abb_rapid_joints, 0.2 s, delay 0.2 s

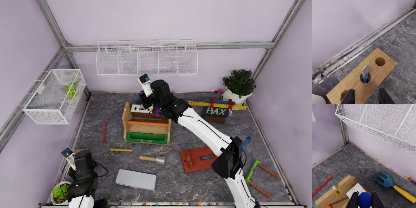R joints 44 130 133 -26 1 1, 481 140 298, 70 60 -38, 65 -76 0, 17. L joints 15 36 24 -31 -28 -24, 200 434 126, 52 61 -60, 77 -64 1, 29. Camera -60 60 872, 64 1 -77, 0 -100 -2
T_ROB_R: MoveAbsJ [43.6,130.0,133.0,-25.7,1.2,1.0], vmax, fine, tool0;
T_ROB_R: g_MoveTo 16.7;
T_ROB_L: MoveAbsJ [14.8,35.8,23.9,-30.8,-27.7,-24.0], vmax, fine, tool0;
T_ROB_L: g_MoveTo 28.9;

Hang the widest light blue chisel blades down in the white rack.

T_ROB_R: MoveAbsJ [43.8,132.3,134.0,-24.2,2.0,1.4], vmax, fine, tool0;
T_ROB_R: g_MoveTo 0.0;
T_ROB_L: MoveAbsJ [14.8,36.0,23.9,-30.8,-27.7,-23.9], vmax, fine, tool0;
T_ROB_L: g_MoveTo 30.1;
